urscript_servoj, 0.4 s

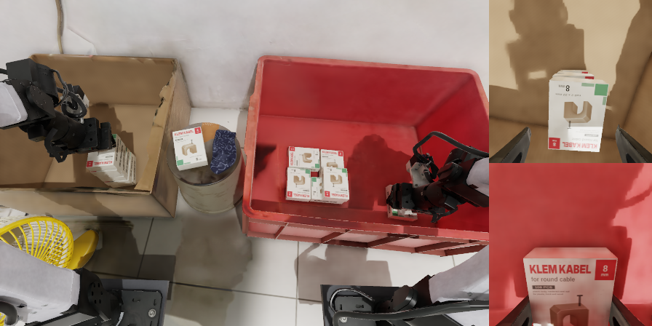R joints -34 125 45 -2 -4 -26, 265 -421 33, 16 -2 -99, -13 -99 0, 65. L joints 19 104 59 -32 3 8, 342 373 178, 25 4 -97, 19 -98 1, 83. Camera 46 6 730, 43 1 -90, 3 -100 0
servoj([-0.5852, 2.1796, 0.7898, -0.0423, -0.0649, -0.4529]) # right
rq_move(74) # right
servoj([0.3391, 1.8156, 1.0364, -0.5510, 0.0485, 0.1376]) # left
rq_move(23) # left

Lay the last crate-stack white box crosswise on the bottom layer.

servoj([-0.5853, 2.1032, 0.7916, -0.0780, -0.0674, -0.4607]) # right
rq_move(106) # right
rq_move(22) # left
